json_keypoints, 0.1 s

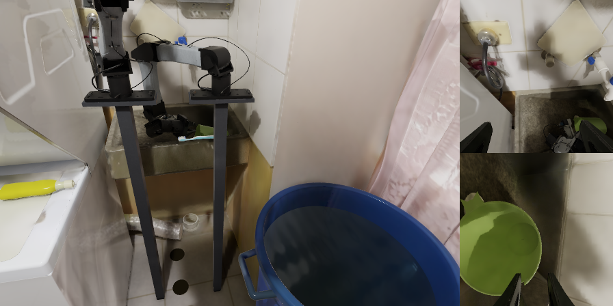R 290 -73 -10, 51 -80 -33, 14 -30 94, 29. L 276 197 480, 85 -1 -53, 0 -100 2, 92. Camera -805 -38 550, 83 -16 -54, -17 -99 4
{"right": {"points": [229.2, 22.2, 29.3, 286.5, -66.0, -33.7, 293.5, -80.8, 12.9]}, "left": {"points": [173.5, 198.8, 543.3, 275.4, 141.1, 481.4, 275.7, 253.3, 479.0]}}

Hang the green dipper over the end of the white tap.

{"right": {"points": [234.8, 22.8, 30.3, 293.6, -65.3, -31.5, 299.6, -80.4, 16.1]}, "left": {"points": [173.5, 198.8, 543.4, 275.5, 141.1, 481.6, 275.8, 253.3, 479.2]}}
